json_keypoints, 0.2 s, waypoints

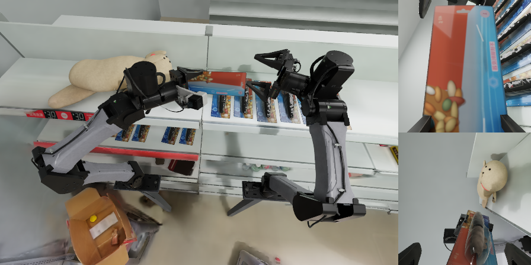R 232 -136 492, 38 92 -1, -1 0 -100, 91. L 216 20 453, 55 -83 -10, -34 -11 -94, 61. Camera -195 4 842, 51 3 -86, 7 -100 1
{"right": {"points": [186.1, -246.5, 493.1, 232.6, -135.3, 547.5, 231.0, -135.8, 436.4]}, "left": {"points": [150.6, 119.7, 466.0, 202.8, 15.9, 415.4, 230.2, 24.5, 491.4]}}

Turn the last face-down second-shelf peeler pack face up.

{"right": {"points": [176.8, -245.8, 496.2, 215.3, -132.0, 551.9, 213.9, -131.8, 439.9]}, "left": {"points": [156.5, 123.5, 485.3, 216.8, 20.7, 460.6, 223.8, 23.2, 499.8]}}
